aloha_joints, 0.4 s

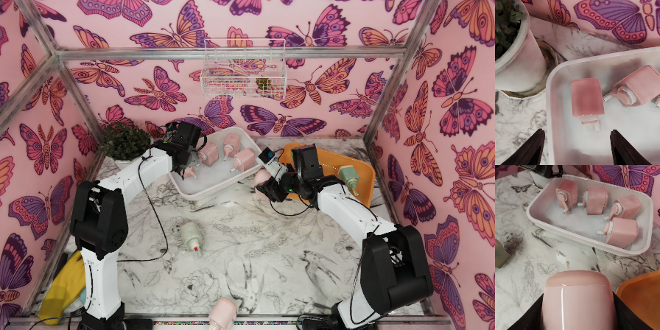R joints 17 88 62 -17 -27 -25, 379 -108 183, 49 64 -60, 80 -60 2, 56. L joints -23 118 100 -40 -29 -35, 505 182 148, 62 27 -73, 37 -93 -3, 67. Camera -132 -60 879, 64 1 -77, 0 -100 -1
[-0.406, 2.062, 1.740, -0.693, -0.509, -0.614, 0.72, 0.305, 1.543, 1.080, -0.292, -0.473, -0.433, 0.60]

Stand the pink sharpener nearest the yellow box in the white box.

[-0.656, 1.586, 1.230, -0.712, -0.403, -0.594, 0.72, 0.465, 1.810, 1.427, -0.302, -0.185, -0.169, 0.17]
